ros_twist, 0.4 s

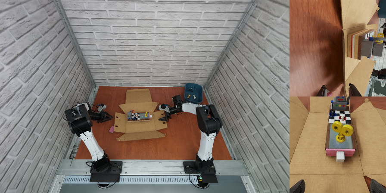R 365 -62 71, -3 88 -48, 100 6 5, 88. L 334 331 61, 17 -80 -57, 1 -58 81, 27. Camera -124 64 901, 63 -1 -78, 0 -100 1

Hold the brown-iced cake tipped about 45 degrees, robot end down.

right_twist: {linear: {x: -0.001, y: 0.000, z: 0.000}, angular: {x: 0.00, y: 0.00, z: 0.00}}
right_gripper: {position: 0.089}
left_twist: {linear: {x: 0.000, y: 0.000, z: 0.001}, angular: {x: -0.01, y: 0.00, z: 0.00}}
left_gripper: {position: 0.028}
